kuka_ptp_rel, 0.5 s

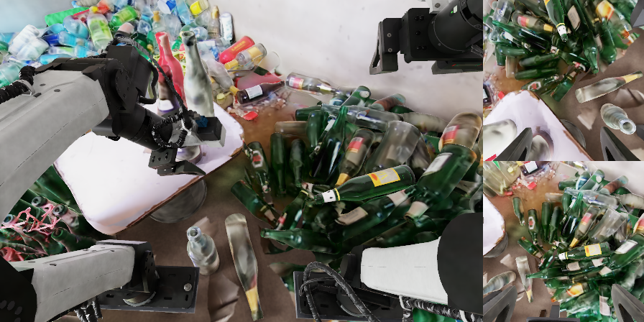R joints -12 77 99 -84 -7 -12, 276 -239 590, 49 1 -87, 3 -100 0, 94. L joints -1 67 52 -62 37 93, 214 93 430, 17 -61 -78, -96 7 -26, 68. Camera -83 -1 832, 58 3 -81, 4 -100 -1

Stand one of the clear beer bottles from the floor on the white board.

L: PTP_REL {A1 0.17, A2 1.47, A3 -8.09, A4 -0.47, A5 -4.26, A6 6.17}
L: GRIP(68.9)
